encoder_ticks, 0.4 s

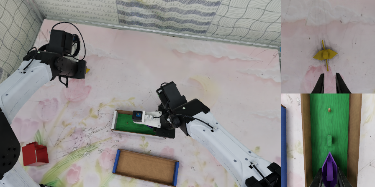R joints 35 113 79 -45 -16 -55, 304 -28 52, -2 34 -94, 100 2 -1, 24. L joints -1 114 86 -39 -2 -3, 470 297 74, 38 -1 -93, 3 -100 2, 21. Camera 150 12 767, 35 4 -94, 15 -99 1
2449,3330,2950,1532,1865,1428,24,2036,3344,3026,1610,2027,2009,21

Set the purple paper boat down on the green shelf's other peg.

2449,3330,2950,1532,1865,1428,22,2030,3390,3080,1612,1972,1907,21
